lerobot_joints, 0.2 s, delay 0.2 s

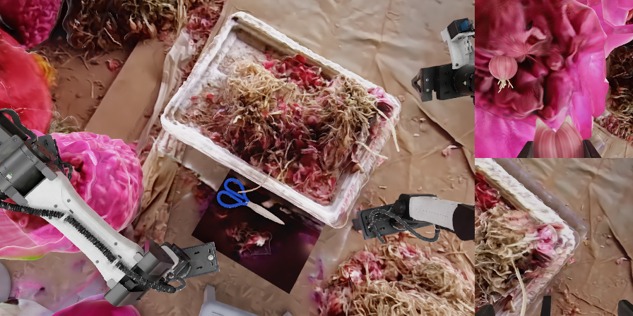R joints -12 77 99 -84 -5 -10, 275 -353 647, 46 0 -89, -1 -100 0, 94. L joints 34 88 106 -84 -4 -61, 261 500 635, 30 29 -91, 94 6 33, 36. Camera 16 151 1391, 23 -5 -97, -20 -98 1
{"right_j1.pos": -12.2, "right_j2.pos": 77.4, "right_j3.pos": 98.7, "right_j4.pos": -84.4, "right_j5.pos": -5.2, "right_j6.pos": -10.2, "right_grip.pos": 100, "left_j1.pos": 33.8, "left_j2.pos": 87.6, "left_j3.pos": 105.6, "left_j4.pos": -83.8, "left_j5.pos": -4.1, "left_j6.pos": -61.3, "left_grip.pos": 38}

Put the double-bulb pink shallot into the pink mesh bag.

{"right_j1.pos": -12.2, "right_j2.pos": 77.4, "right_j3.pos": 98.7, "right_j4.pos": -84.4, "right_j5.pos": -5.2, "right_j6.pos": -10.2, "right_grip.pos": 100, "left_j1.pos": 42.4, "left_j2.pos": 100.8, "left_j3.pos": 106.9, "left_j4.pos": -80.1, "left_j5.pos": -0.3, "left_j6.pos": -62.5, "left_grip.pos": 34}
